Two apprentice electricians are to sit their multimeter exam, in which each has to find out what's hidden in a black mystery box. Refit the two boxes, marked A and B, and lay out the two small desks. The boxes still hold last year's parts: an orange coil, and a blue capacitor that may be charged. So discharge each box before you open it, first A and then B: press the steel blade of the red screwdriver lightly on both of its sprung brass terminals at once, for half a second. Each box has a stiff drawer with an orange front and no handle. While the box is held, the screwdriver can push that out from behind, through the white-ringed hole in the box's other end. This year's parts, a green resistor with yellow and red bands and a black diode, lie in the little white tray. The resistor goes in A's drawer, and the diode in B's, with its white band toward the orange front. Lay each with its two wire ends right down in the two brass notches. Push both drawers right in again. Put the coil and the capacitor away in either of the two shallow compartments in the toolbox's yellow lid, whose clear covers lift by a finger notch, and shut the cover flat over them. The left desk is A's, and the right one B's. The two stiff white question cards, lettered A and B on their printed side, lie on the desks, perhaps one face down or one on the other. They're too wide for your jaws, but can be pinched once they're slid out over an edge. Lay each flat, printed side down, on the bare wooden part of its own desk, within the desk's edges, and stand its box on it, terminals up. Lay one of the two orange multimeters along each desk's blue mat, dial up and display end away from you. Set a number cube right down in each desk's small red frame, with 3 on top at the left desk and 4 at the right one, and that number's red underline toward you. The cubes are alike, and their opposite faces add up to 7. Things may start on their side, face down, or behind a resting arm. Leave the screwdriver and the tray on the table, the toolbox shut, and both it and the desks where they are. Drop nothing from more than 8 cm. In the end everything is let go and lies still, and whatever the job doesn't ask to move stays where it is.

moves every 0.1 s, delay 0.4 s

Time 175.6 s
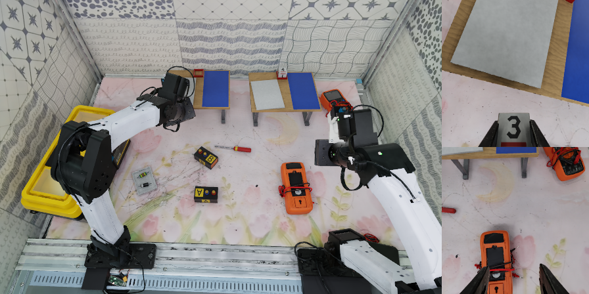C558 R572666349501582558600499499052 L468682406506574567598482511030

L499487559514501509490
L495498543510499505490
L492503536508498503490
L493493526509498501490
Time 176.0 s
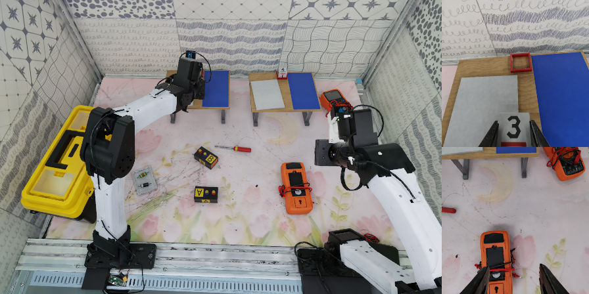C558 R572666349501582558600499499052 L475676431500556583599511493030

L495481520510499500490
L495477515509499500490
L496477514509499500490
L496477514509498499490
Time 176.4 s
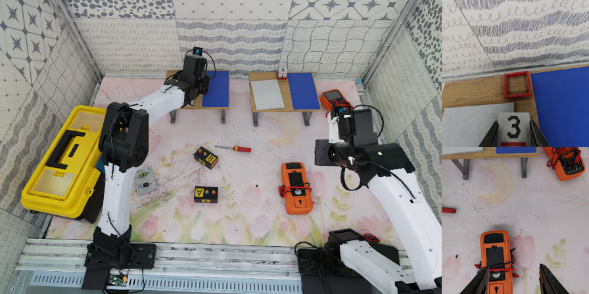C558 R572666349501582558600499499052 L475683440498556583598515492030

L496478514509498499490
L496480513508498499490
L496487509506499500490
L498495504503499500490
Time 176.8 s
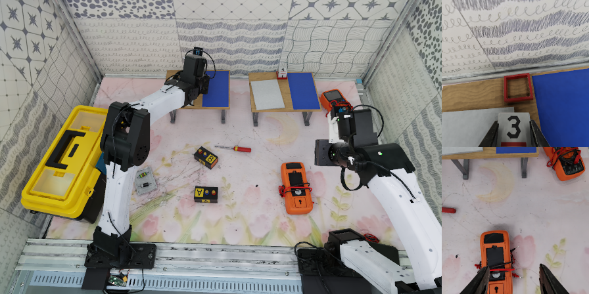C558 R572666349501582558600499499052 L475682441498555584598516492030

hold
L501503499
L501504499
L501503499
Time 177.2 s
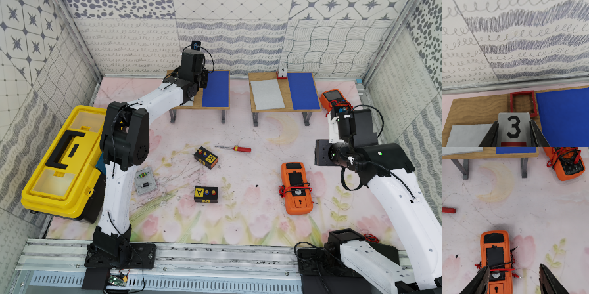C558 R572666349501582558600499499052 L474676444497548588599515495030

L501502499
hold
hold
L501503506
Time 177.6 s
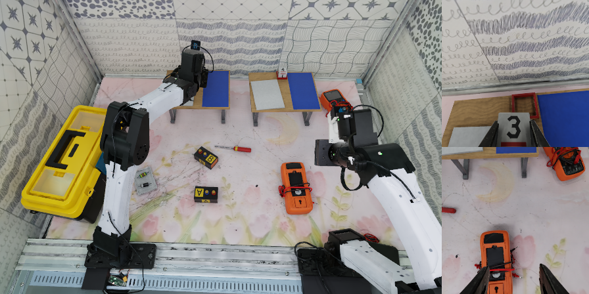C558 R572666349501582558600499499052 L474677444497548588599515495030

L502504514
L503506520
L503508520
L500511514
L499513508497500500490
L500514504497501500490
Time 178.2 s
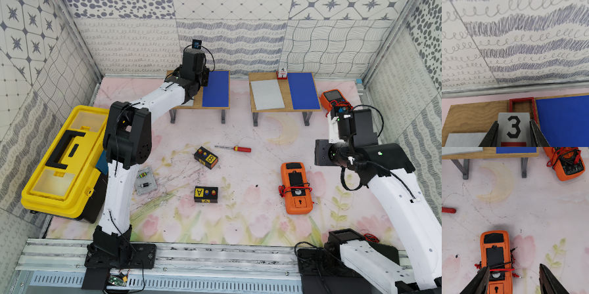C558 R572666349501582558600499499052 L476677448497547588599515495030

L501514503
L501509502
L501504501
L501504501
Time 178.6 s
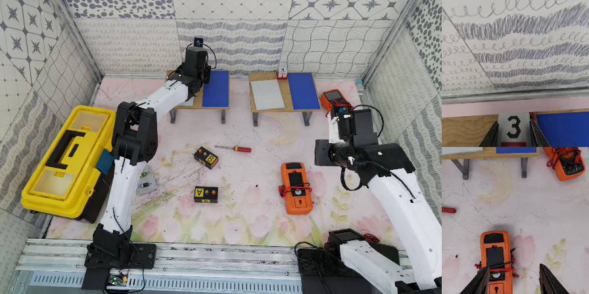C558 R572666349501582558600499499052 L476681452496548588599515496030

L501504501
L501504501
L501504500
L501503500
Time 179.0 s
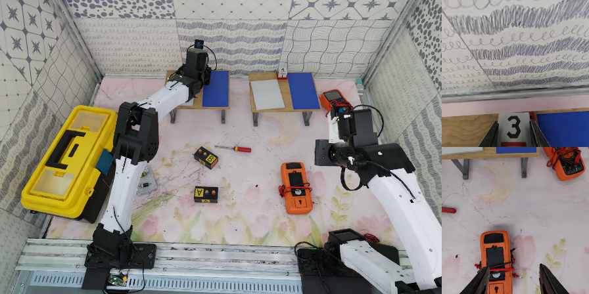C558 R572666349501582558600499499052 L476682453496548588599515496030

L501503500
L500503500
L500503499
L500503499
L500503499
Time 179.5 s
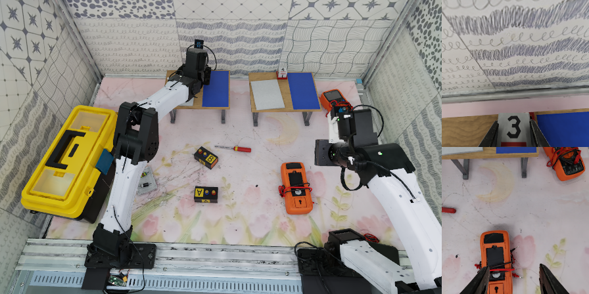C558 R572666349501582558600499499052 L476682453497548588599515495030

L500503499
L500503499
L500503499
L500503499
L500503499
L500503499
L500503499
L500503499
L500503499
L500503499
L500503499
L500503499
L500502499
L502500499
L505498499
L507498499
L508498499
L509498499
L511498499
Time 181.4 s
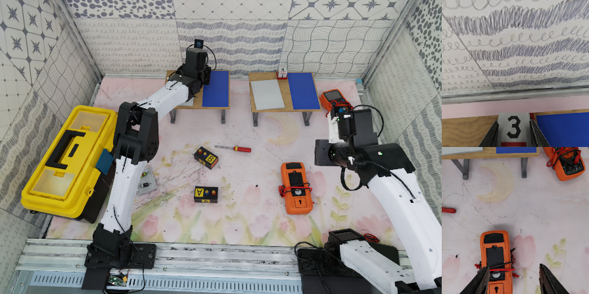C558 R572666349501582558600499499052 L476682453497548587599515495030

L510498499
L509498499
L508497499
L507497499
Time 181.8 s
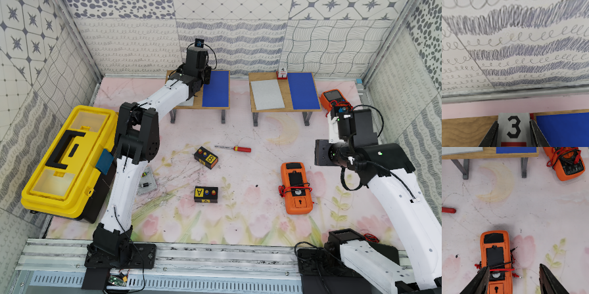C558 R572666349501582558600499499052 L476682453497549587599515495030

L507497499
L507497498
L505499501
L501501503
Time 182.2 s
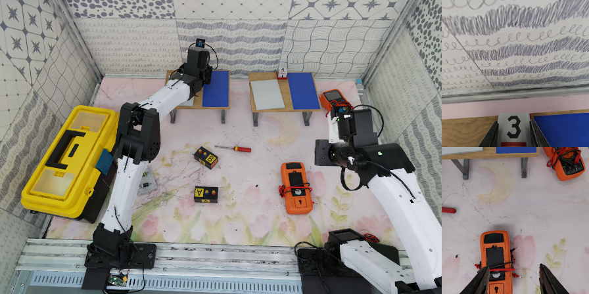C558 R572666349501582558600499499052 L477682453496550587599516495030

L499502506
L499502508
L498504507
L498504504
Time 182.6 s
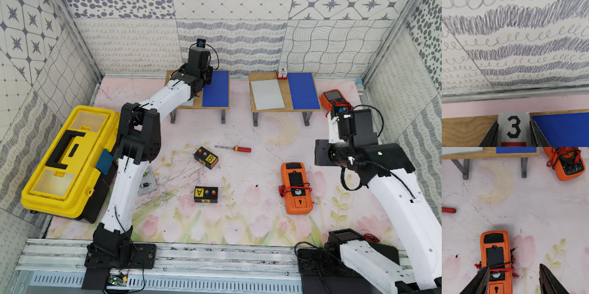C558 R572666349501582558600499499052 L477682453496549587599516496030

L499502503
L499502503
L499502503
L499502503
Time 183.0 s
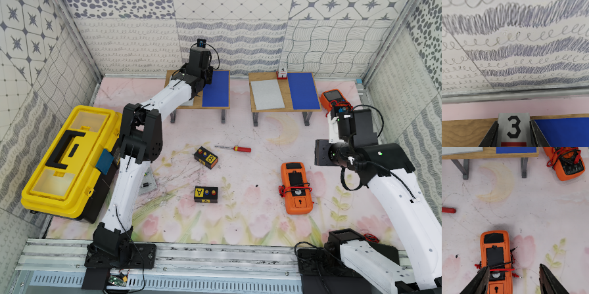C558 R572666349501582558600499499052 L477683454495549587599516497030

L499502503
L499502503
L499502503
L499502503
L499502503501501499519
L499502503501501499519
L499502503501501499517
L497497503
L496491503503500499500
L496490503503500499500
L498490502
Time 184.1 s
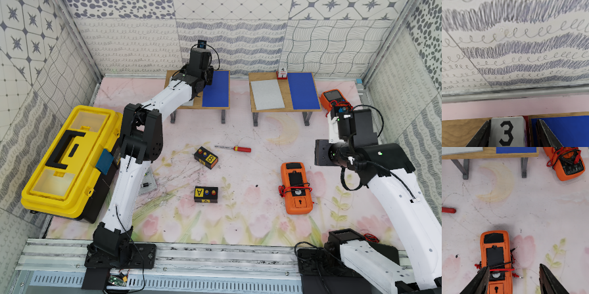C558 R572666349501582558600499499052 L478686454496551586599516495047

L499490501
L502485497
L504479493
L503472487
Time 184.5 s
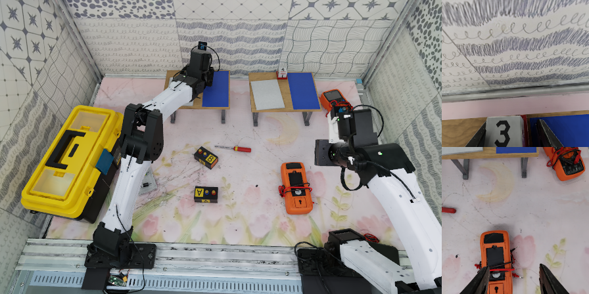C558 R572666349501582558600499499052 L478686455496550586599516495047

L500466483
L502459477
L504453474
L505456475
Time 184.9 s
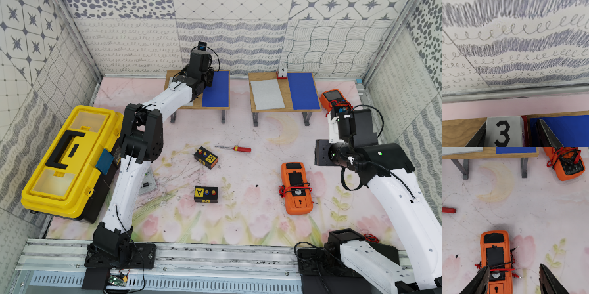C558 R572666349501582558600499499052 L478686453497551586599516495047

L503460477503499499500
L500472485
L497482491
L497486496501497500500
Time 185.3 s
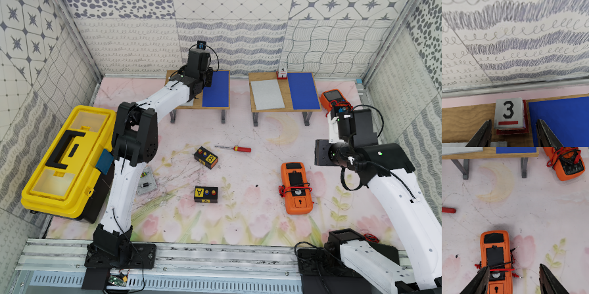C558 R572666349501582558600499499052 L479679447498551586599515493047

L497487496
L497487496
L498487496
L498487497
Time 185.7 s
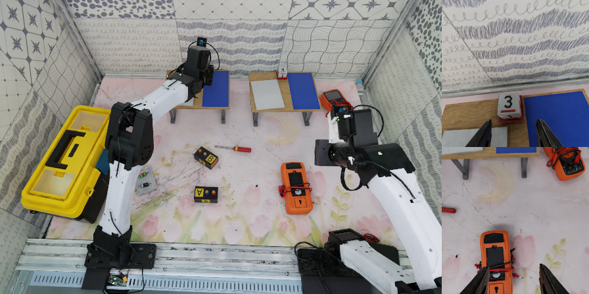C558 R572666349501582558600499499052 L479675444499550587599515492047

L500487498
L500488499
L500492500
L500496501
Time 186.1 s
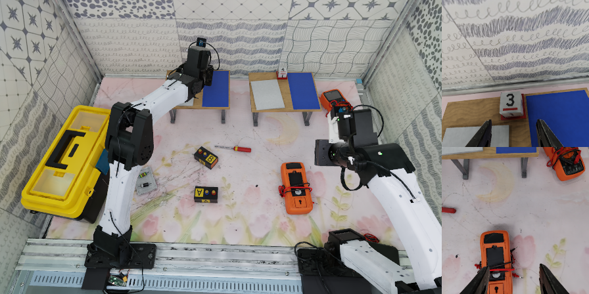C558 R572666349501582558600499499052 L478674444497550586599516494047

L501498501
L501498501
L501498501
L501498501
